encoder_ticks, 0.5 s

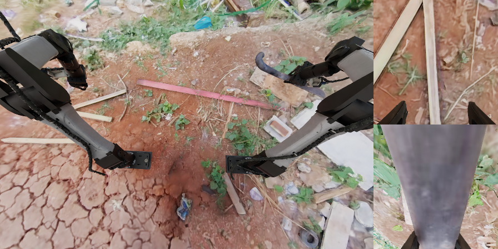R joints -32 137 114 -48 -13 84, 481 -549 163, 40 2 -92, -84 40 -36, 37. L joints 29 133 109 -56 -27 -78, 391 602 173, -8 47 -88, 95 31 9, 64. Camera 65 11 683, 23 1 -97, 4 -100 0
1685,3607,3349,1507,1896,3003,37,2383,3563,3293,1416,1742,1163,64

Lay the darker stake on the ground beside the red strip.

1658,3717,3489,1447,1854,2974,0,2474,3781,3512,1369,1647,1236,63
